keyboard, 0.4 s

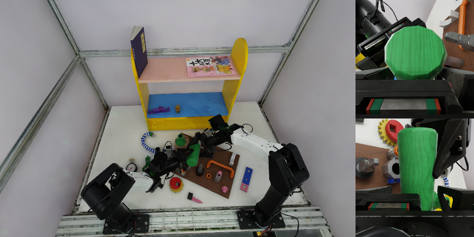R 78 746 420, -74 67 -4, -63 -68 37, 84. L 55 731 382, 86 14 49, 2 95 -31, 55. Camera 877, -1 76 65, 100 2 0

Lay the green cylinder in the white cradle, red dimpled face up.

L> x13
